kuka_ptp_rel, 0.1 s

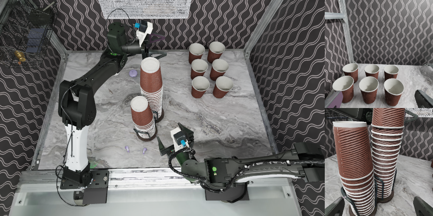R joints 92 54 20 19 63 13, 148 -57 215, 88 45 -13, 45 -89 1, 89. L joints -21 130 110 22 68 -3, 492 -42 299, 5 -100 -1, -100 -5 3, 89. Camera -46 -25 830, 43 -1 -90, -2 -100 0

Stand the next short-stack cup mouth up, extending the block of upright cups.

R: PTP_REL {A1 -1.12, A2 3.80, A3 3.31, A4 -0.63, A5 -1.70, A6 0.45}
R: GRIP(90.2)
L: GRIP(90.2)
